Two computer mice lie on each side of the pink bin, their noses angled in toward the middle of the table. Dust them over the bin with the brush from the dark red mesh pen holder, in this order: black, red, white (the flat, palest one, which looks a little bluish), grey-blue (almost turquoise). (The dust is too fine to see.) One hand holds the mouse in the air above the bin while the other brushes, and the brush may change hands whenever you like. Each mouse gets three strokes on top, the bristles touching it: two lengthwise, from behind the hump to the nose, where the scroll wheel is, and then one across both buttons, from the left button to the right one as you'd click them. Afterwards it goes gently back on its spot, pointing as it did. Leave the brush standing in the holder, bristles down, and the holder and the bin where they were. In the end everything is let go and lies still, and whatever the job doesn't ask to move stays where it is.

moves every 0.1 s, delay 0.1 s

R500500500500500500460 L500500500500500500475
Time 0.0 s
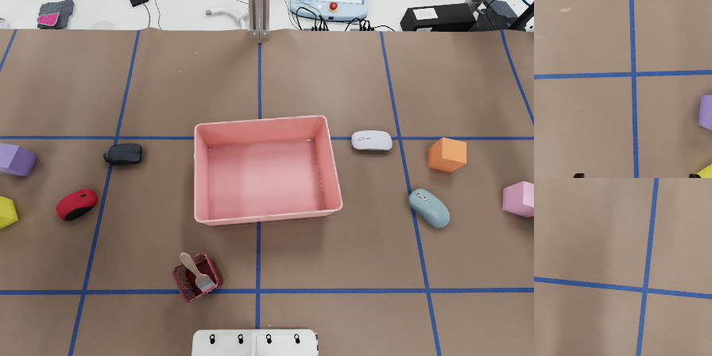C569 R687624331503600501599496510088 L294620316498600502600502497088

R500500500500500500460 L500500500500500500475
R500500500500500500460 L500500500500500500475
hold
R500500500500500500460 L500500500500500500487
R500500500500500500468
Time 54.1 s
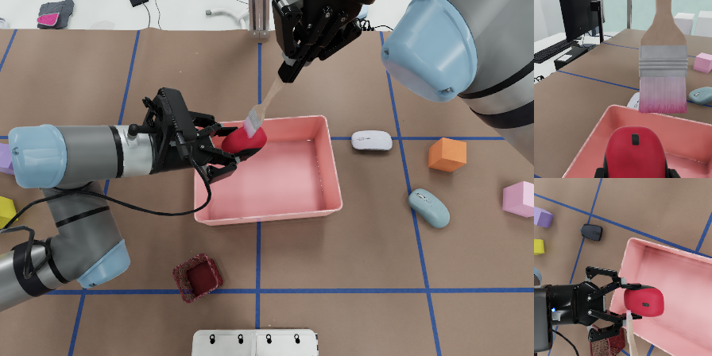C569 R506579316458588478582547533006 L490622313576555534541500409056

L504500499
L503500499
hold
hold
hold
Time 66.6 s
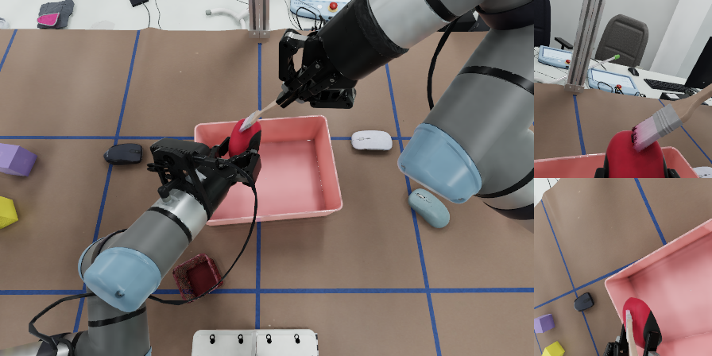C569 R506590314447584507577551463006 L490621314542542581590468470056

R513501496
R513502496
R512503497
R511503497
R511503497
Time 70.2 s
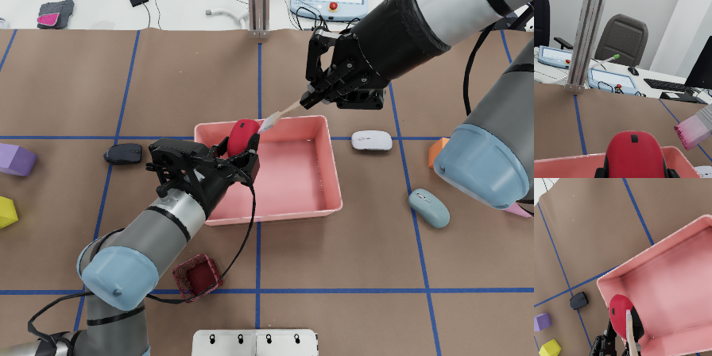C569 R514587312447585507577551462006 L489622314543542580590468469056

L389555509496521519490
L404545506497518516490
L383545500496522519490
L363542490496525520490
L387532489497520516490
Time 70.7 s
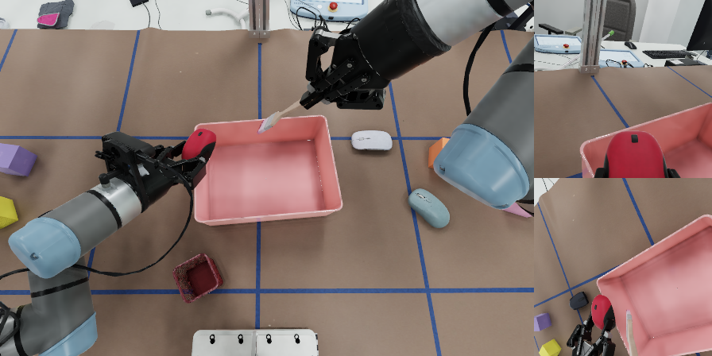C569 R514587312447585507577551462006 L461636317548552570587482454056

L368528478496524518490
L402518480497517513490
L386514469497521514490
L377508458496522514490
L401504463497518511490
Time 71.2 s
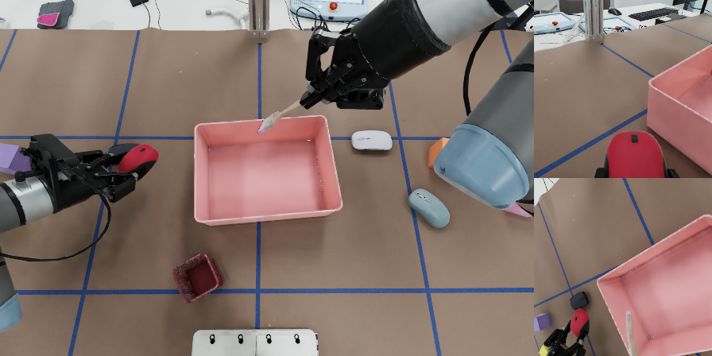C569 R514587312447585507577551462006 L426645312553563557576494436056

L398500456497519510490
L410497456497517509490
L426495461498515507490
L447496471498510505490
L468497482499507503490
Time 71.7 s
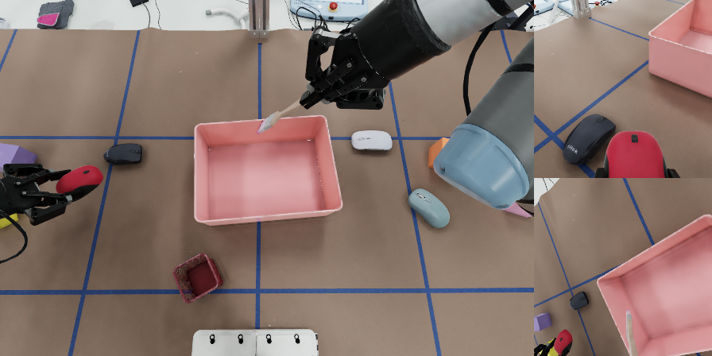C569 R514587312447585507577551462006 L396645300555570545564500423056

L483499490499503501490
L492500495
L496500498
L498500499
hold
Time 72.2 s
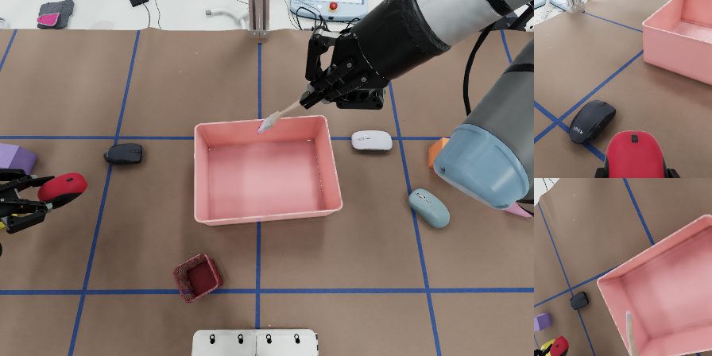C569 R514587312447585507577551462006 L390644297556571542560500420056

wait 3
R499501500
R498502501501498499494
R495505501502496498494
R492508501503493497494
R488511501503491496494
R484514501504488495494
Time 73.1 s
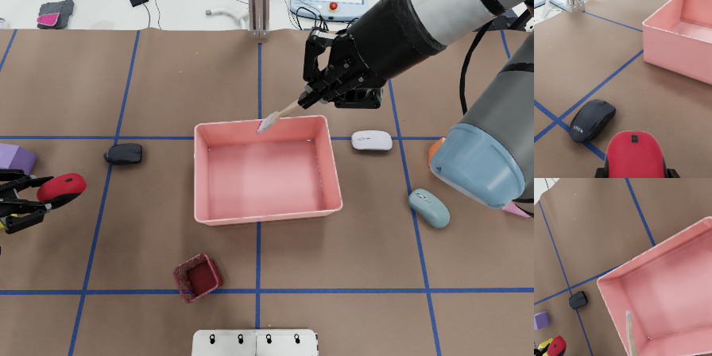C569 R513588312448585507579551465006 L390644296556571542560500420056

R481517501505485494494
R478519500505482493494
R475522499506479493494
R472523498506476492494
R469525496507474491494
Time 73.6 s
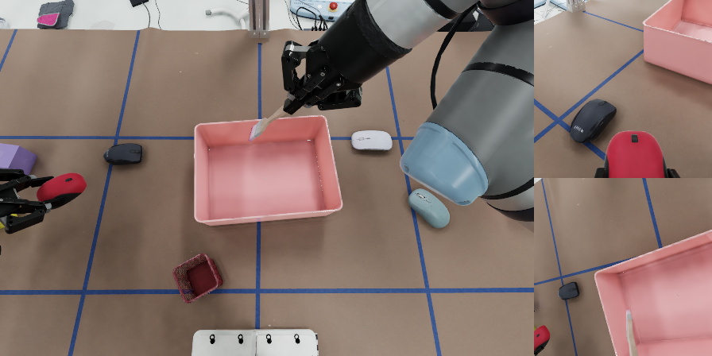C569 R508593313453588503586547481006 L390644297556571542561500420056

R467526495507471491494
R465526493507469490494
R463526490506467490494
R462526487506464490494
R461525484505463491494
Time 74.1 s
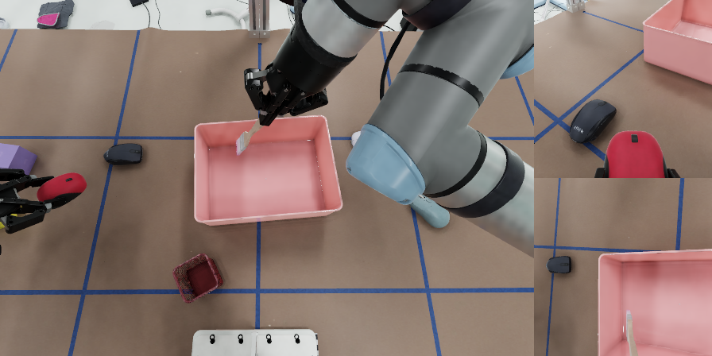C569 R498600311462592497592538511006 L390644297556571542560500420056

R460524482504461491494
R460523479504459492494
R460521476503458492494
R460519473502457492494
R461517470500456493494
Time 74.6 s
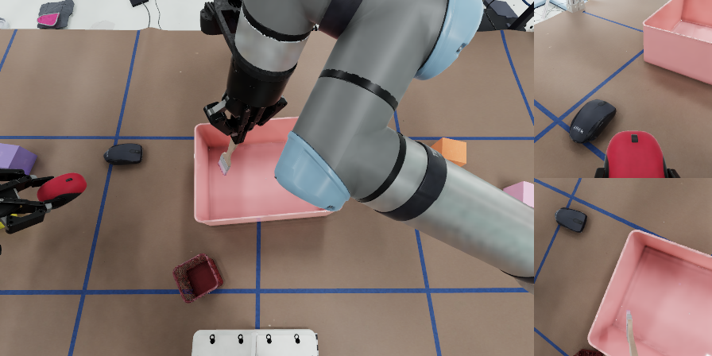C569 R486607306474596488583529549006 L390644296556571542560500420056

R462514467499455493494
R463511465498455494494
R464508463497455495494
R466505461496456496494
R468502460494456497494
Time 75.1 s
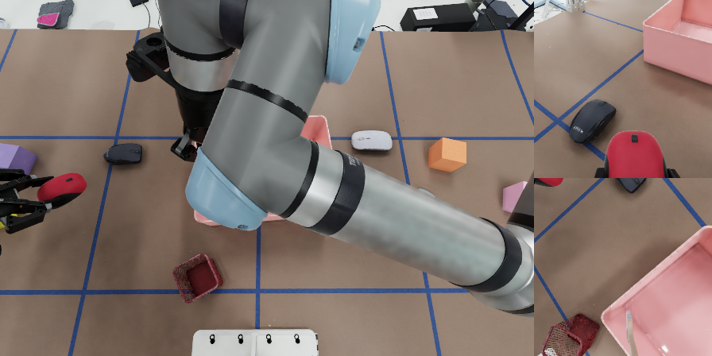C569 R475612297489597478554524581006 L390644296556571542560500420056

R470499459493457497494
R472497459492458498494
R474494459492460498494
R476492459491461499494
R479491460491463500494
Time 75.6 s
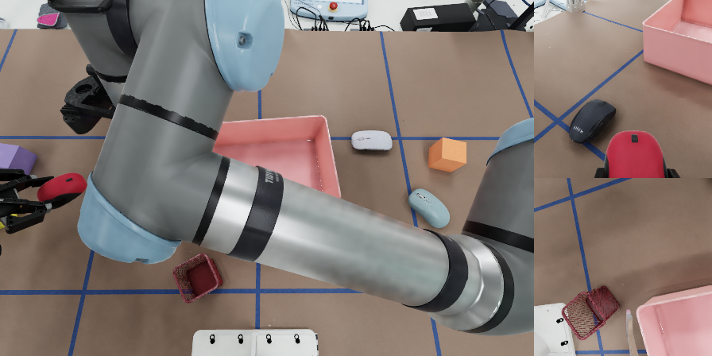C569 R466612285503595470515530594006 L390644296556571542560500420056

R481489462490465500494
R483488464490468500494
R485488466490470500494
R487488468491473501494
R489488471491476501494
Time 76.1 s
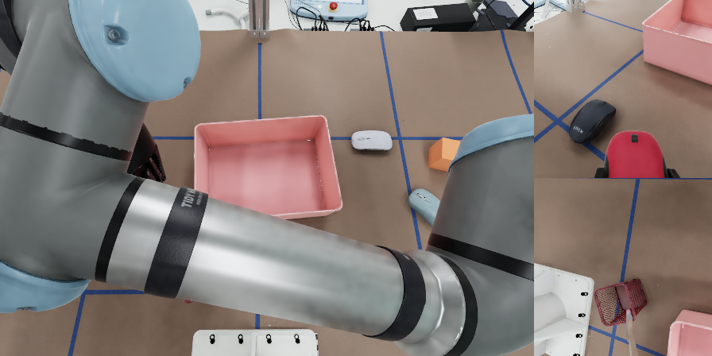C569 R460609274515592464482539590006 L390644296556571542560500420056

R491489475492479501494
R492490479493483501494
R494492483495486500494
R496494487496490500494
R497496492497494500494
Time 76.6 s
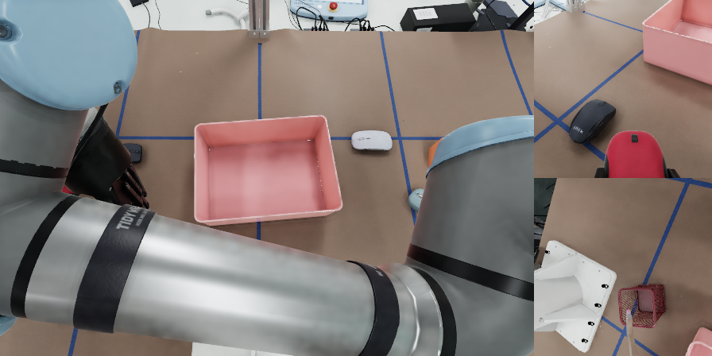C569 R457606268522589460464545582006 L390644296556571542560500420056

R498497495498496500494
R499498497
R499499498
R499499498
R499499498
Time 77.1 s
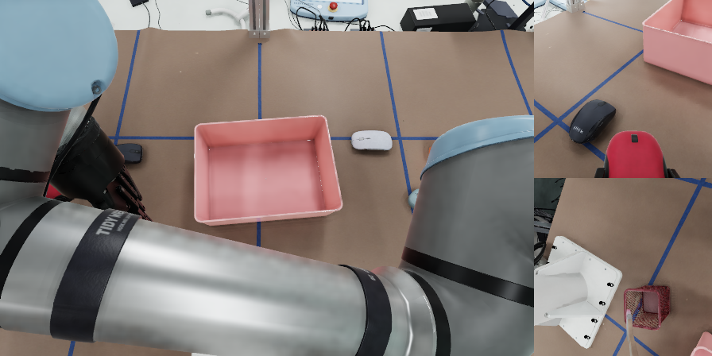C569 R457605266524588460460547579006 L390644296556571542560500420056

hold
hold
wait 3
R501506500 L498504499
R501512499 L497507499
R502517498501499500494 L495511499
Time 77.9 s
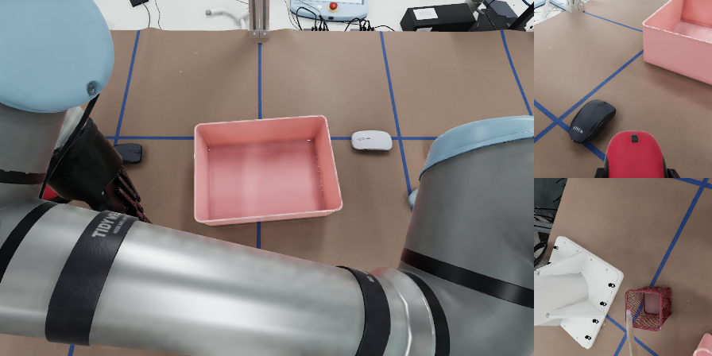C569 R457605266524588460460547579006 L390644296556571542560500420056

R503523497 L495513499
R504525497501498500494 L495514500
R504526497 L495514500
R504527497500498500494 L495515500
R504527497 L495515499
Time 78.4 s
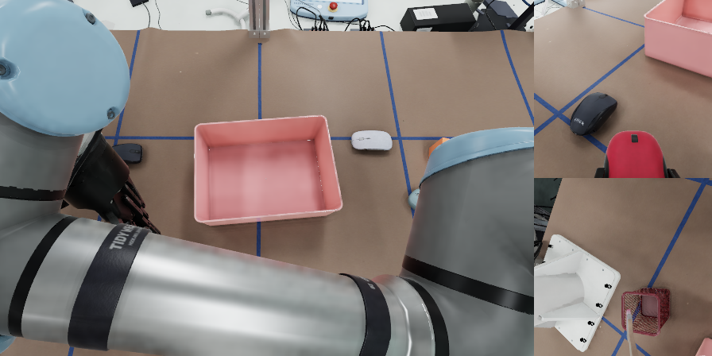C569 R457610265524589460459546579006 L388648296556571542560500420056

R505527497500498500494 L495515499
R505527497 L495515499
R505527497 L495515500
R504527497 L496515500
R504526497 L496515500
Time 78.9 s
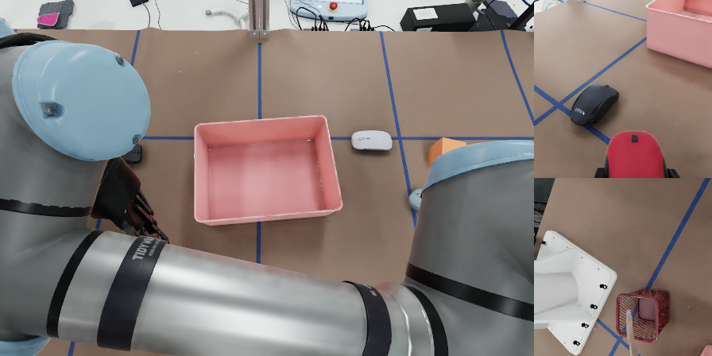C569 R458617264524589461457546578006 L387652296556571542560500420056

R504526497 L496515500
R504526497 L496515500
R504527497 L496516500
R504527497 L496516499
R504527497 L496516499
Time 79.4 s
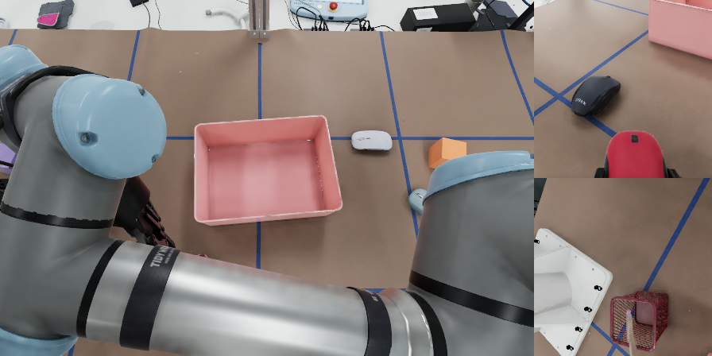C569 R458624262524589461457546578006 L385657296556571542560500420056

R505527497 L496516499
R505527497 L497515500
R505527497 L497515500
R505527497 L497515500
R504526497 L497516500
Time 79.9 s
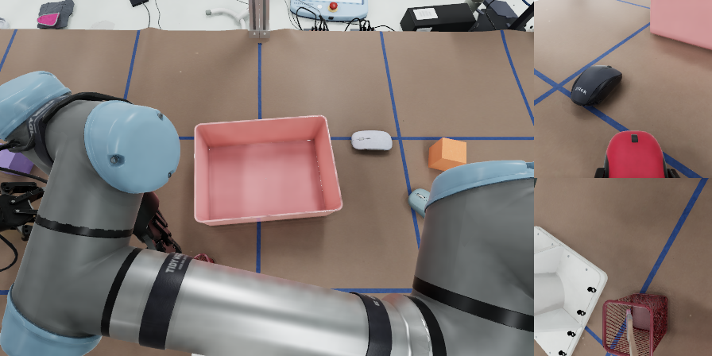C569 R459631261524589461457546578006 L384662295556571542560500420056

R504526497 L498516500
R504526497 L498516500
R505527496 L499516500
R505527496 L499516500
R505527496 L500516500
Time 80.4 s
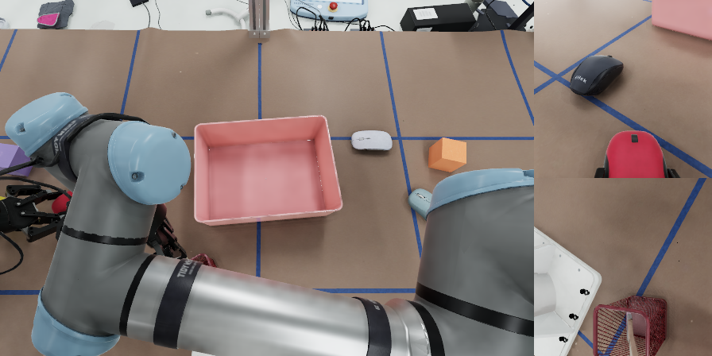C569 R460638260524589461457546578006 L383666295556571542560500420056

R504521498 L500512500
R503515499 L500508500
R503509500 L501504500
R503506500
R503504500
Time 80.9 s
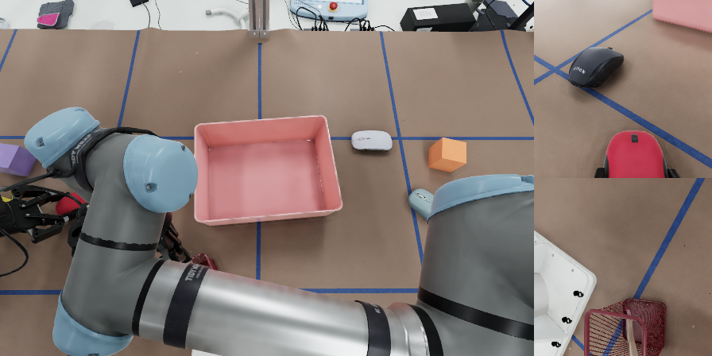C569 R460643259524589461457546578006 L382669295556571542560500420056

R502503500 L501500500
R502501501500500499527 L500499500500501500518
R501500501500500499527 L500499500500501501518
R500499500500500500527 L499499500500501501518
R500498500500500500527 L499499500500500501518
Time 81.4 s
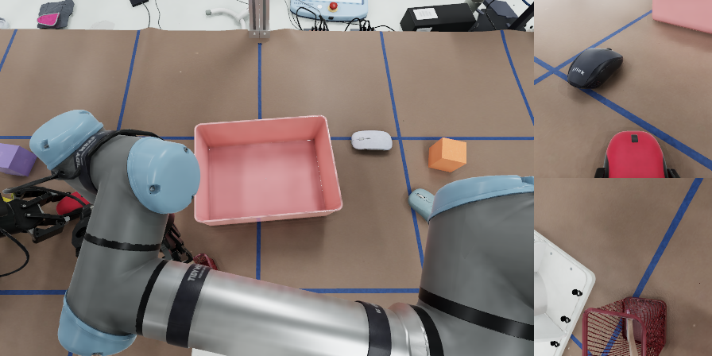C569 R461645259525589461457546578009 L383670295556571542560500420057

R497493503500500500521 L499493501500500500516
R495488506500500500507 L499488501
R494483508 L498483501
R492480511 L498480500
R493479512 L498478500
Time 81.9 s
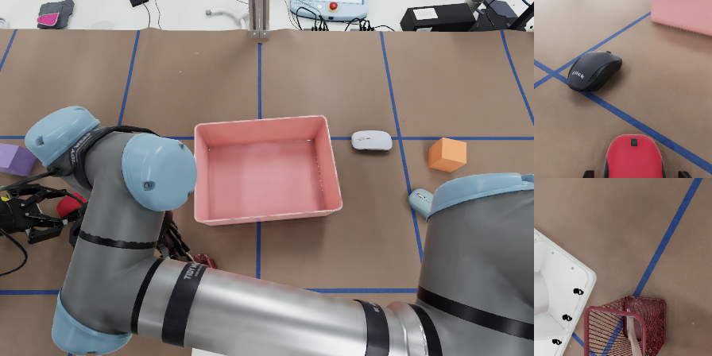C569 R461643260525588461458546578033 L383668295556571542560500420074

R492478512 L498477500
R492478512 L499477500
R492478512 L499477500
R492478513500500501540 L499477500500500500460
R492477513500500501540 L498477500500500500460
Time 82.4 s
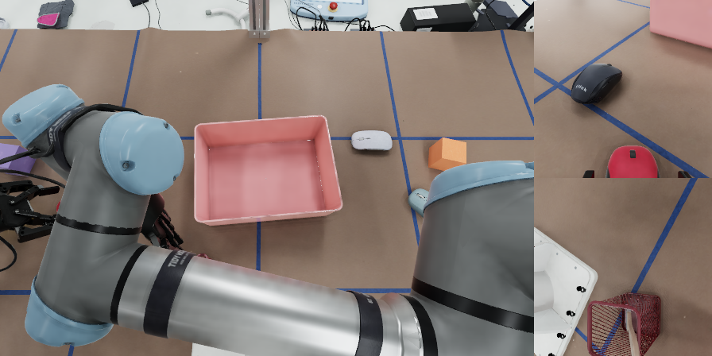C569 R459637263526588461458547578033 L383661295556571542560500420074

R494482510500500501540 L498482500500500500460
R495487507500500500540 L498487500
R497492504500500500532 L498492500500500501472
R498495503500500500517 L498495500500500501488
R498497502 L499498500
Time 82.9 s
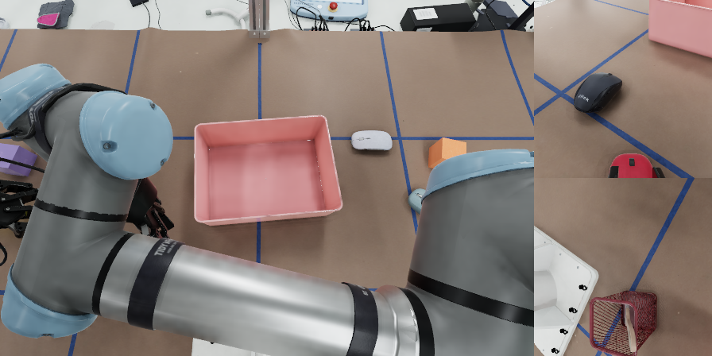C569 R457633266525588461457546578072 L383656295556571542560500420033

R499498502
R499498501
hold
hold
hold
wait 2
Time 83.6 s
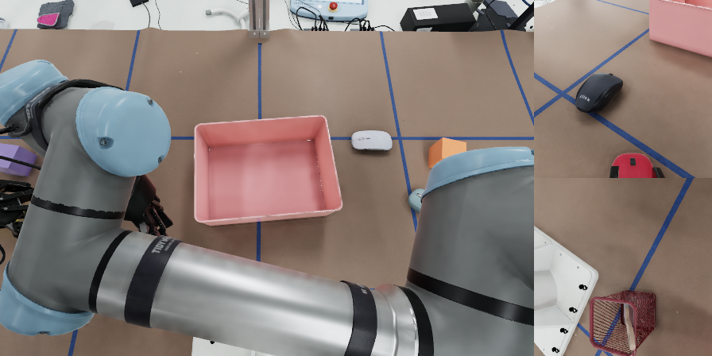C569 R457632266525589461457546578074 L382656295556572542560500420033

hold
hold
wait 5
R506504505501501500500
R520512520503503501500
R544523542505506502500
